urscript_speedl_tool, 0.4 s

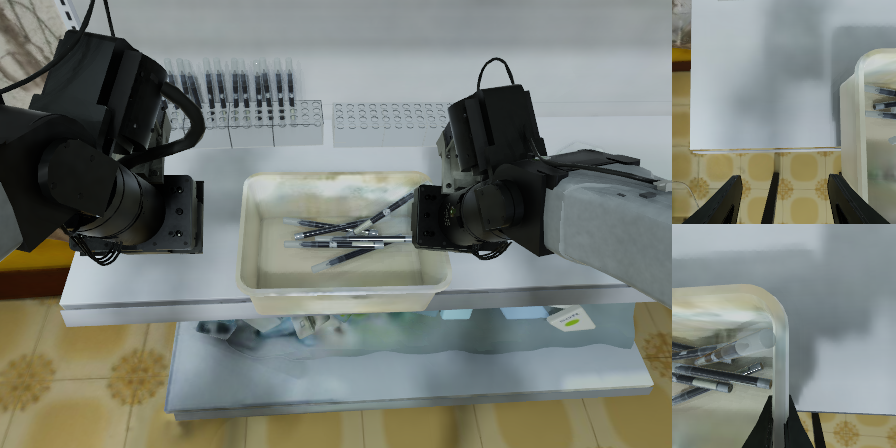R 131 470 343, -15 86 50, 99 15 3, 7. L -170 403 289, -3 88 47, 100 1 5, 62. Camera 561, 2 81 59, 100 -2 0

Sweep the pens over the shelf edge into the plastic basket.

speedl(in_tool([0.099, 0.022, 0.057, -0.01, 0.01, 0.01]), a=5) # right
rq_move(255) # right
speedl(in_tool([0.000, 0.000, 0.000, 0.00, 0.00, 0.00]), a=5) # left
rq_move(85) # left
